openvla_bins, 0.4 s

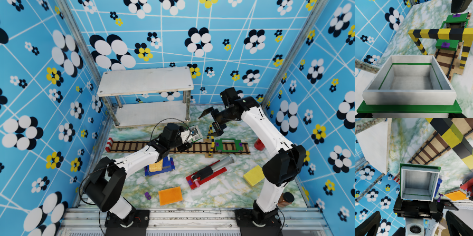R 138 40 801, -64 39 66, 44 89 -11, 94. L 60 96 859, 63 -14 76, 41 89 -18, 75. Camera 894, -1 -64 -77

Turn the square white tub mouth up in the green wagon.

128 128 128 128 128 128 253 128 128 128 128 127 127 172
